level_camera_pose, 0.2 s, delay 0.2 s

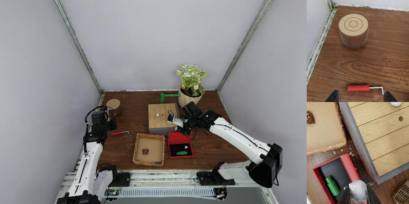R 148 679 361, -36 89 26, 35 -13 93, 23. L -281 671 414, -9 64 76, 99 0 12, 60. Camera 873, -1 76 65, 100 1 0
R537670340464589526535487593023 L430668354491564576599500512060

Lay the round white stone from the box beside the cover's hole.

R529670370477592530556488582009 L430668354491564576599500512061
